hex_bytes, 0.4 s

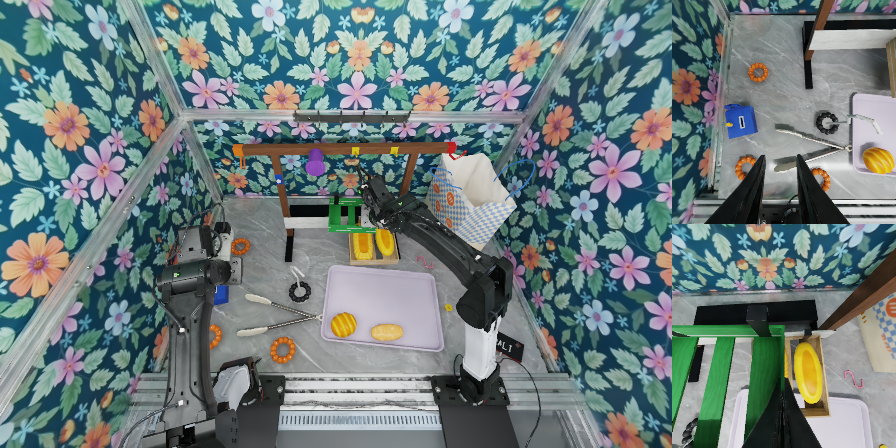R 129 665 570, -1 75 66, 100 2 -1, 4. L -266 644 367, 0 83 56, 100 0 0, 31. Camera 901, 1 78 63, 100 -1 0

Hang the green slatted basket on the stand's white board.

7DB5F38D185C89A811FFF800800800800800800AB4
